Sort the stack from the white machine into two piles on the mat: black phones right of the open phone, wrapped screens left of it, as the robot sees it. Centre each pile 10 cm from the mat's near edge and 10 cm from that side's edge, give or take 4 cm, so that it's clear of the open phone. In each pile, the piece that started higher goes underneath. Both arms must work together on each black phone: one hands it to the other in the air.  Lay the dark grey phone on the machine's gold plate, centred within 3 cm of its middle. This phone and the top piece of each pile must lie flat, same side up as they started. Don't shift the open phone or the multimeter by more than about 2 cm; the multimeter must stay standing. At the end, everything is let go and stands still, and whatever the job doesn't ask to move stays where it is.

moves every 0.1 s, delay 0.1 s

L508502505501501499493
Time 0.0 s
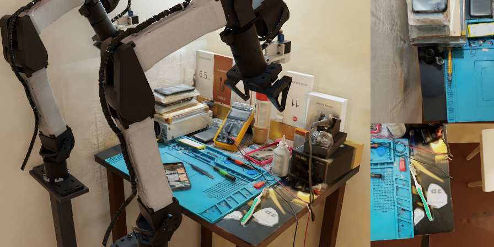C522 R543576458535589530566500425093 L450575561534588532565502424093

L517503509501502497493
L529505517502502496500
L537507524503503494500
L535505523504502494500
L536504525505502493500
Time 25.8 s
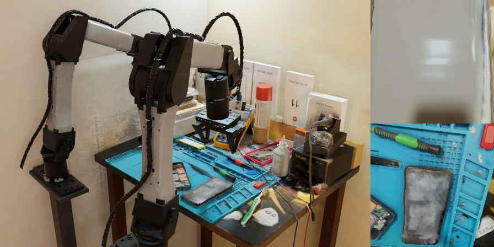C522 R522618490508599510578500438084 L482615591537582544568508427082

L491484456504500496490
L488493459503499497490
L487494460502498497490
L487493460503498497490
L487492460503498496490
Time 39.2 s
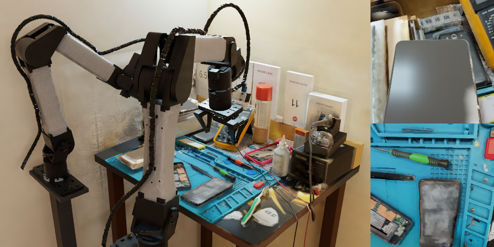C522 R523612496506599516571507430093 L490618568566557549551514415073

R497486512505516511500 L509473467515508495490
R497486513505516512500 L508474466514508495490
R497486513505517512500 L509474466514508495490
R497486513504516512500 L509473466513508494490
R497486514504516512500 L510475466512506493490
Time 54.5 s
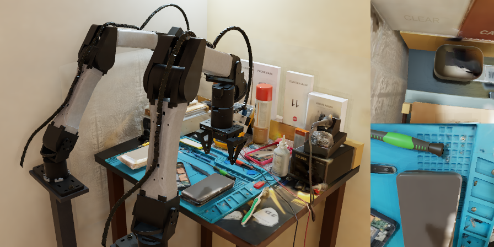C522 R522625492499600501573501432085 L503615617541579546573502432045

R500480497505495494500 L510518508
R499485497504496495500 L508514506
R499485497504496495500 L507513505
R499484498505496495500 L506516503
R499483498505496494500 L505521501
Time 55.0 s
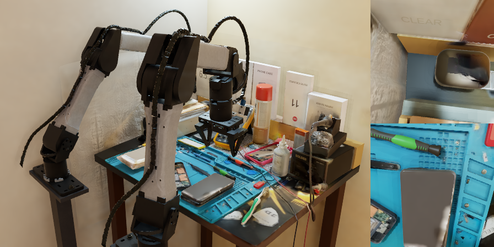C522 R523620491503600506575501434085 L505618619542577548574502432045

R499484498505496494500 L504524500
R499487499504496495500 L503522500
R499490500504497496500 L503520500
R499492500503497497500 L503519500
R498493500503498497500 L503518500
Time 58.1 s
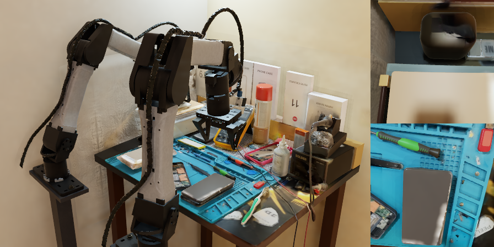C522 R522615491509599510578500438085 L499624608546575547568504427044

L488505490497503504500
L493496493497502503500
L496487495498502502500
L498472496
L500457497501502501500
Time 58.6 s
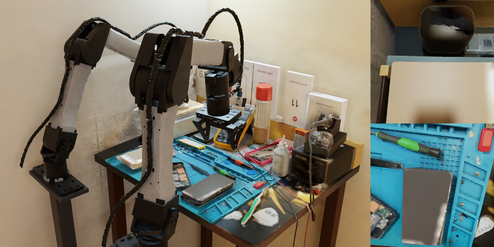C522 R522615491509599510578500438085 L498623606546576546567504426044

L492458487501501506500
L480469474500500512500
L473479468498500515500
L469482463498500517500
L465486462497499519500
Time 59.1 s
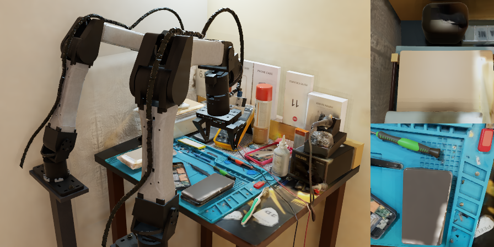C522 R522615491509599510578500438085 L494615601539580545567509427044

L465490464497498519500
L462493462496498520500
L460495460496498521500
L460495463496497520500
L462493464497497518500
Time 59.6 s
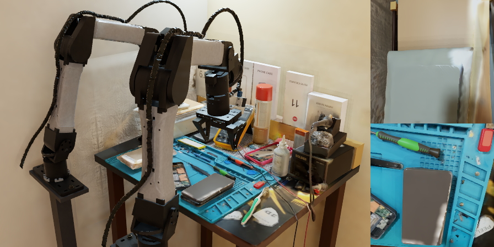C522 R522615491508599510578500438085 L485613589520588542565521426044

L464493468497497516500
L466493471497497515500
L470493475498497513500
L474493479498497511500
L476493482499498510500
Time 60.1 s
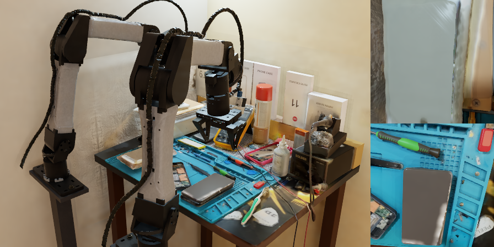C522 R522615491508599510578500438085 L477613579504592540562529427044

L478492484499498508500
L480491486499498507500
L481491486499498506500
L482491486499499506500
L482491486499499506500
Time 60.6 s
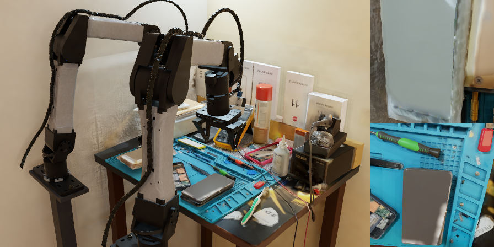C522 R522615491508599510578500438085 L473613576497592538560532427044

L483491488500499505500
L485492490500499505500
L487492492500499504500
L488492493
L489492494
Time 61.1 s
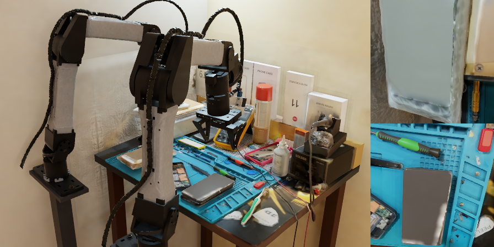C522 R522615491508599510578500438085 L471613574494592538560534427044

L490492495
L491493495
L494495497
L497497498
hold
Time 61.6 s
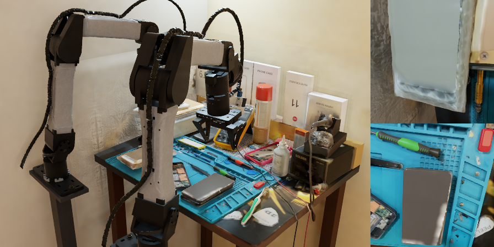C522 R522615491508599510578500438085 L468611573492592538559535428044

hold
hold
hold
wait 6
L501500501500500499540
L501500501500500499540
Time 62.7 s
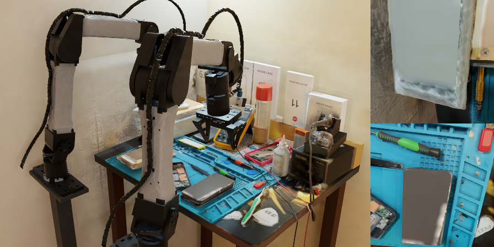C522 R522615491508599510578500438085 L468611572491592538559535428054

L501500501500500499530
L501500501500500499510
L501500501500500499505
hold
hold
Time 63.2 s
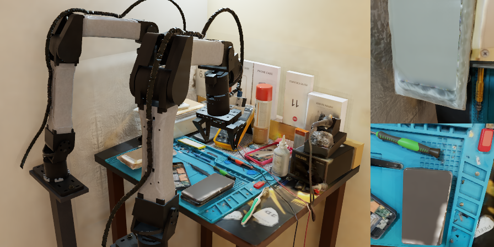C522 R522615491508599510578500438085 L468610572492592538559535428092

hold
L499509504499501500500
L497517508499502501500
L495525511498503502500
L493530513498503503500
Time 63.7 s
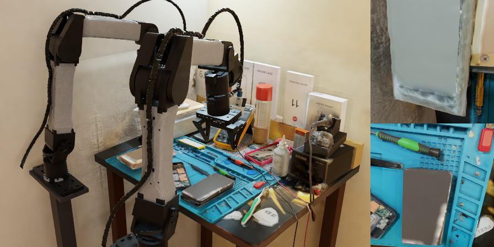C522 R522615491508599510578500438085 L468612574493592539559535427092

L495530512498502502500
L496531510498502502500
L496528509
L495525510
L495522510
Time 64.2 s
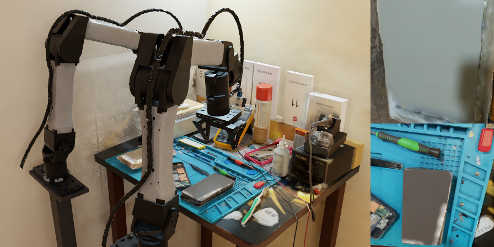C522 R522615491508599510578500438085 L466620577492592538558536427092

L494521509
L495522507
L495523506
L496523504498501501500
L496523503497501501500
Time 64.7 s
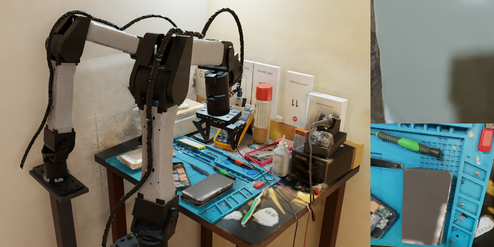C522 R522615491508599510578500438085 L464625581493592539558536427092

L496521502497501501500
L498517502497501501500
L498518501496501501500
L497519500496501501500
L496520500495501501500
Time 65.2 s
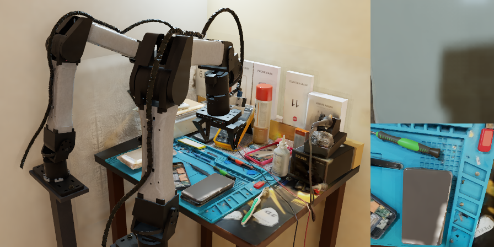C522 R522615491508599510578500438085 L464628582494592539558535426092

L496518499495501501500
L497515499496501501500
L497514498497501502500
L497513498497501502500
L497512498497501502500
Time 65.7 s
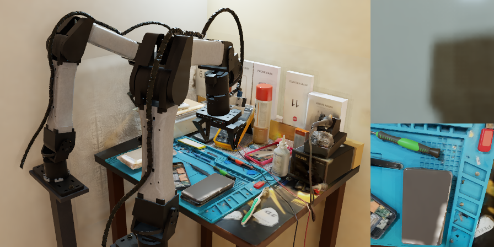C522 R522615491508599510578500438085 L464630582495593537558533426092

L497512498497501502500
L497510498497501502500
L497507498
L499503499
hold
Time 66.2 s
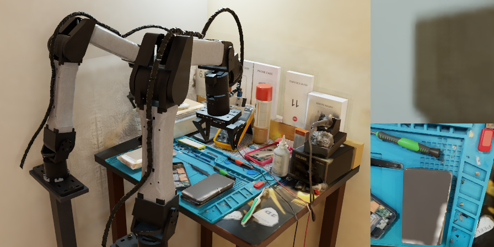C522 R522615491508599510578500438085 L463633582494593535557532425092

hold
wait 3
L500500500500500500495
L500500500500500500495
L500500500500500500494
L500500500500500500494
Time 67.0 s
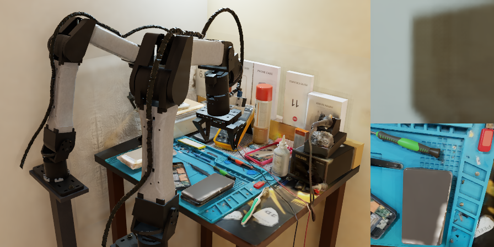C522 R522615491508599510578500438085 L463633582494593535557532424088

L500500500500499500494
L500500500500500500494
L500500500500500500494
L500500500500500500495
L500500500500500500507
